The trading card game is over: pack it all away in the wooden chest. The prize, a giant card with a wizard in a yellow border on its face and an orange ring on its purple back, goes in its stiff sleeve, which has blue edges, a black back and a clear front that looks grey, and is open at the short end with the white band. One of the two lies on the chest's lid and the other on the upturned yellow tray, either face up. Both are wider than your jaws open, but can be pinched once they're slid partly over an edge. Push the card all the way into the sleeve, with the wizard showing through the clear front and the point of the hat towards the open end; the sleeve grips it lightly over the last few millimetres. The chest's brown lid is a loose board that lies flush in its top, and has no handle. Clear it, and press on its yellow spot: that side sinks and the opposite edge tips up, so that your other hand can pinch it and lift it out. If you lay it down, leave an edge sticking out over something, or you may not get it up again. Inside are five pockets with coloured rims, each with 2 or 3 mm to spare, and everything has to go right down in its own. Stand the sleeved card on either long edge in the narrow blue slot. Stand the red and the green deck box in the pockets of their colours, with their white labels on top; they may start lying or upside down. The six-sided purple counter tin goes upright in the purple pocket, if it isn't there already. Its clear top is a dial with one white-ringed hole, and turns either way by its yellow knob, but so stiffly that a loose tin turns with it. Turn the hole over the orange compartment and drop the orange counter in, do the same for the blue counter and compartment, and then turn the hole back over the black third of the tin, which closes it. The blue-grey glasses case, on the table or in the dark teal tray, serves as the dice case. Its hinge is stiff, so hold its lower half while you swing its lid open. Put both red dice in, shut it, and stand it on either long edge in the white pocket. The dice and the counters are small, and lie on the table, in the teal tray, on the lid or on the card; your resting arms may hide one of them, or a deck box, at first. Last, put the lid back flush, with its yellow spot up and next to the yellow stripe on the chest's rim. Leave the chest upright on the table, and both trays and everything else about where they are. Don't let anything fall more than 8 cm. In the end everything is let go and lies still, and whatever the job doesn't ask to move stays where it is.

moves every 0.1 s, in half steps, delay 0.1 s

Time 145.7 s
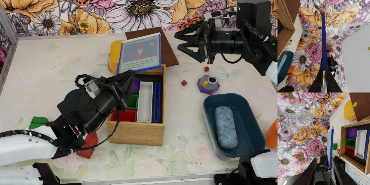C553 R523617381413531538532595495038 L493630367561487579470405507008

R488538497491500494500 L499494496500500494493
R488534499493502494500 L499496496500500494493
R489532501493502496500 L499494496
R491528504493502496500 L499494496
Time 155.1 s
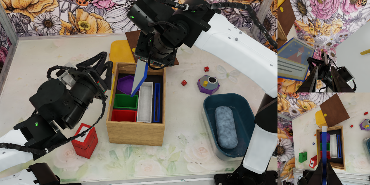C553 R504629378481583553596527491007 L477616367546485587466406502032

R553554495503500439493
R548564498501500447493
R546580499501502455493
R547590501500502459493
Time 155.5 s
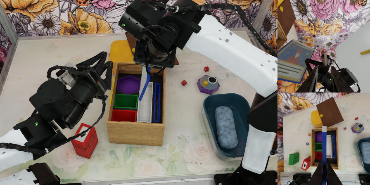C553 R506633377492584553599515492007 L477616367546485587466406502032

R543580500502502466493
R541552500506502475493
R543532500507502479493
R545530501507502479493
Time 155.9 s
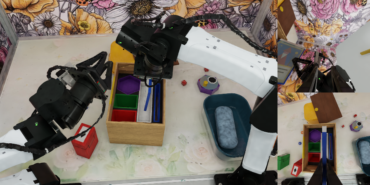C553 R507643377496586551599509492007 L477616367546485587466406502032

R547532501506502477493
R548536499504502474493
R549536500502502474493
R552534498503504472493
